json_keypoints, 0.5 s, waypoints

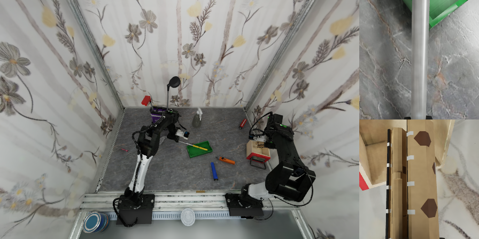R 274 -496 192, 13 -53 -84, 90 -28 33, 27. L 383 75 43, -22 -29 -93, -91 40 9, 11. Camera -112 73 897, 63 -2 -78, -1 -100 1
{"right": {"points": [257.9, -432.3, 292.6, 252.6, -489.3, 184.5, 295.4, -502.8, 200.0]}, "left": {"points": [409.4, 110.0, 155.3, 369.2, 81.4, 44.8, 397.1, 69.1, 42.1]}}

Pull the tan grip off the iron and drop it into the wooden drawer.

{"right": {"points": [255.7, -433.5, 298.1, 265.0, -501.6, 199.3, 282.6, -507.3, 206.9]}, "left": {"points": [416.0, 104.2, 140.0, 381.6, 72.6, 28.9, 399.9, 64.7, 27.4]}}
